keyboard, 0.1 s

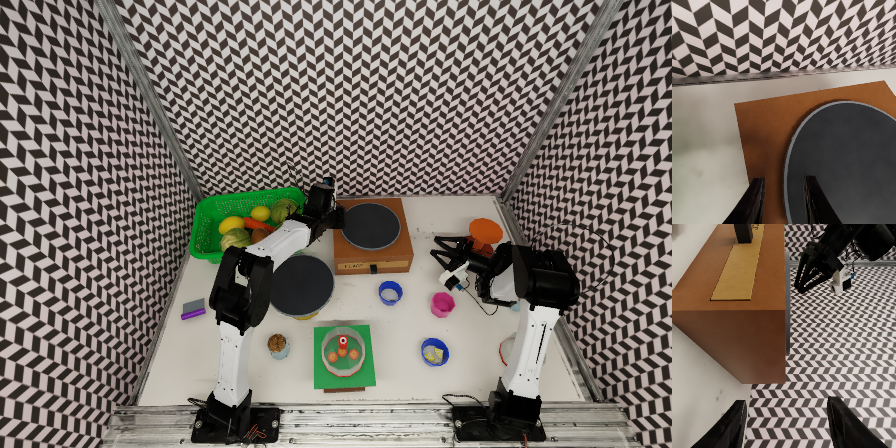R 288 792 553, -87 0 49, 0 -100 1, 58. L -9 751 657, 34 61 71, 94 -22 -26, 27. Camera 892, -1 77 63, 100 2 0

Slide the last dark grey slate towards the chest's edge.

L> x1
